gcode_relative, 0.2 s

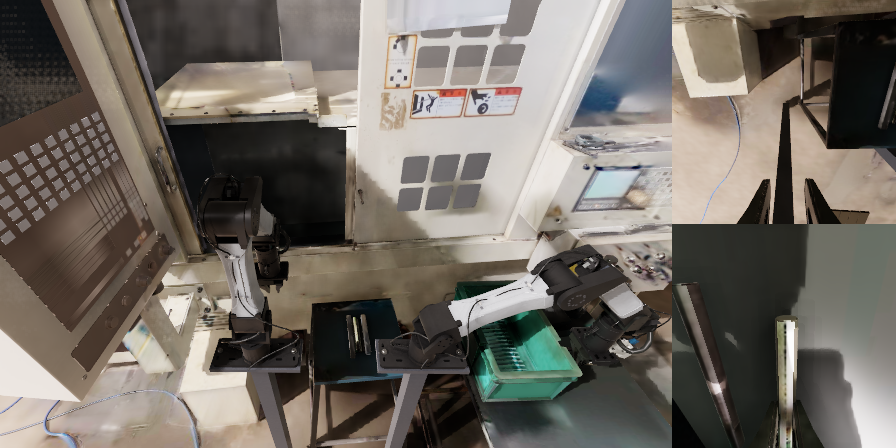R 68 -678 21, -1 -1 -100, -100 -3 1, 11. L 232 199 127, 4 1 -100, 6 -100 0, 26. Camera -410 1 890, 78 1 -62, 1 -100 0

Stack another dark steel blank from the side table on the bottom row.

T1 G91 G1 X-0.2 Y5.1 Z46.5 A-1.5 B-1.5 C1.8 S0.0
